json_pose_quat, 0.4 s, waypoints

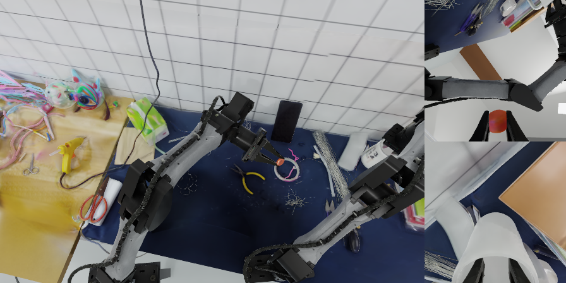R 318 -652 104, 14 -19 -97, -80 -60 0, 29. L 265 -234 210, -55 -80 -23, 59 -57 57, 20. Camera 24 -33 819, 46 -4 -89, -8 -100 0
{"right": {"position": [0.318, -0.652, 0.104], "rotation": [0.054, 0.889, -0.443, 0.106], "gripper": 0.029}, "left": {"position": [0.265, -0.234, 0.210], "rotation": [0.445, 0.771, 0.135, -0.435], "gripper": 0.020}}

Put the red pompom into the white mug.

{"right": {"position": [0.315, -0.646, 0.154], "rotation": [0.053, 0.885, -0.439, 0.142]}, "left": {"position": [0.265, -0.235, 0.210], "rotation": [0.446, 0.771, 0.134, -0.435], "gripper": 0.018}}
